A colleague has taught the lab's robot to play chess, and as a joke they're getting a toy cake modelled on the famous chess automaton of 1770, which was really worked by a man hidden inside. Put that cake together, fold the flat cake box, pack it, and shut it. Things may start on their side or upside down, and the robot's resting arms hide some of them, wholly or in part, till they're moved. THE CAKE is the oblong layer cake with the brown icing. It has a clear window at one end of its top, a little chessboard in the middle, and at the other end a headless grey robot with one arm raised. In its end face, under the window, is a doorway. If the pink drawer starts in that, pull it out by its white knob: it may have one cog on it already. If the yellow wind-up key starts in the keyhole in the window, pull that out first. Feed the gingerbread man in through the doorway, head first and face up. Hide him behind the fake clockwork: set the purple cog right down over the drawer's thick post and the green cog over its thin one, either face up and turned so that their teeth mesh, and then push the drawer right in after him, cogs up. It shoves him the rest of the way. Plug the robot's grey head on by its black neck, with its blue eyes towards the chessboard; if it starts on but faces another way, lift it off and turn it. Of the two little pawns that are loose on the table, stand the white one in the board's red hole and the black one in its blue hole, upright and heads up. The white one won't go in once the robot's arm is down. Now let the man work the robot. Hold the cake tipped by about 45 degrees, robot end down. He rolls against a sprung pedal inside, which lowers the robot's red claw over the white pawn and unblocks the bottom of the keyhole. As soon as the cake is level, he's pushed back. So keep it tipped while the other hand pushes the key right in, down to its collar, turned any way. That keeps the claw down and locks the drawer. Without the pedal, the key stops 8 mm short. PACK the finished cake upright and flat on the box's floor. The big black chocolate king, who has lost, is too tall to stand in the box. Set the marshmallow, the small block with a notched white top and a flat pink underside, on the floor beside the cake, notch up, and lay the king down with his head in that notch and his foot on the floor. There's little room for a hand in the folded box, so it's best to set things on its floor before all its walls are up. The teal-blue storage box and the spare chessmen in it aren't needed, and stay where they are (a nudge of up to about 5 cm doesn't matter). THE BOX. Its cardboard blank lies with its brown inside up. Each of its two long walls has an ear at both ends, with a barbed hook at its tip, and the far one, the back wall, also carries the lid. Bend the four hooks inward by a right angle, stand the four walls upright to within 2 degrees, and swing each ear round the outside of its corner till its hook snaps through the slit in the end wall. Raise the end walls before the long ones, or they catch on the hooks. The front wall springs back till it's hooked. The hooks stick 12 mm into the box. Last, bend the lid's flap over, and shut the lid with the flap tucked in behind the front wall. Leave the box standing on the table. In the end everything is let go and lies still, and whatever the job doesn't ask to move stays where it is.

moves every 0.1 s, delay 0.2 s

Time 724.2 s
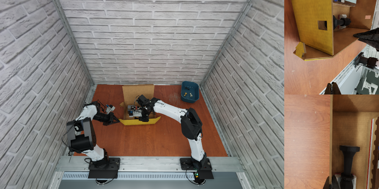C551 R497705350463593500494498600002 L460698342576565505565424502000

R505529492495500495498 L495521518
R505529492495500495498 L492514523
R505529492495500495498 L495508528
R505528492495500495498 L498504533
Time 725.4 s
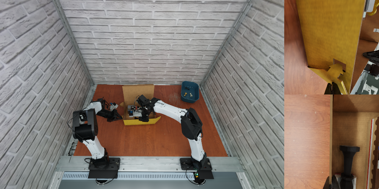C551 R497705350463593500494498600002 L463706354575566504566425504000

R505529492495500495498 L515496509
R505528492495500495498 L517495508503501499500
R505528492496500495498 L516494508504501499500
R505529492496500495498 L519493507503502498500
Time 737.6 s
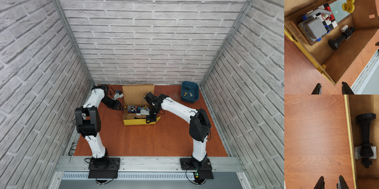C551 R512697342464592484511521597021 L464690363559580495571445455026

R521488504494521508500 L507486474509522515500
R520487504494521508496 L506488476509522515500
R520487505494521508500 L506489478510522515500
R519488506493521508492 L506491480510521515500
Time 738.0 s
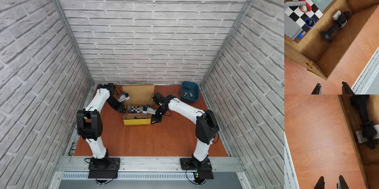C551 R521697341457588481530534589020 L470687356547588490563459434026

R519489507493521507494 L506492482510521515500
R519490507493521507494 L506493484510521515500
R519490507493521507500 L507495486510521515500
R518490507493521507500 L507496489511521515500
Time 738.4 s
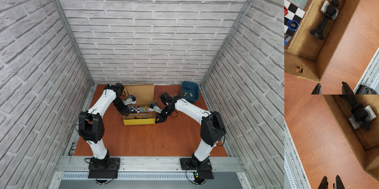C551 R529697342447583480547547575011 L476687351531594487546473415026

R517490508493520506500 L507497491512521515500
R517491509493520506495 L508501496512520515500
R517491509493520506495 L509504500513520514500
R516492510492520506500 L509510507512518513500
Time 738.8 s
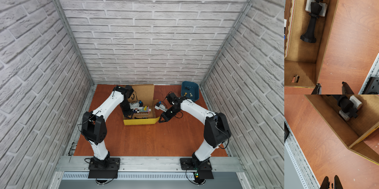C551 R535696343441578481557557559006 L481688347518598489529484406026

R515491511493520506500 L509517513511516512500
R514492512493520505500 L505524516508511511500
R514492512493520505500 L502525515506508508500
R509492510496515504500 L498517511505504506500
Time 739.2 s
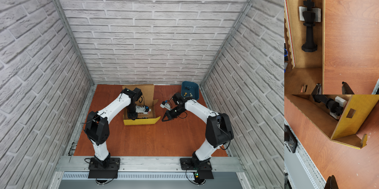C551 R540696345433573484564567539000 L487692348506600496509495401026

R507492511497514503500 L494516506503502504500
R506493512497513503500 L494517502502500504500
R507494512497513503500 L493519499501500504500
R506495513498512502500 L493517499501499503500
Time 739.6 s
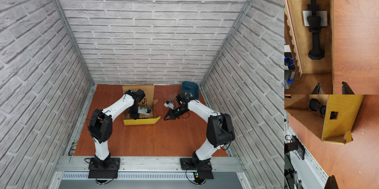C551 R543695347429569488566572522000 L489697351503600500504500400026

R503496513499510502500 L494515500501499503500
R501496513499509501500 L494513500
R501497514499508501500 L494512500
R501498516499508501500 L493513498500499503500
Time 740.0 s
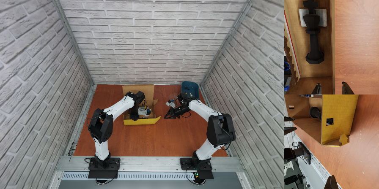C551 R544695350426566491565575511000 L489701351503600500503500400026

R501499516500507501500 L493512498500499503500
R501498515502506500500 L493509497499499503500
R501497513504504500500 L493507498499499503500
R501496512504503499500 L493505498500499503500
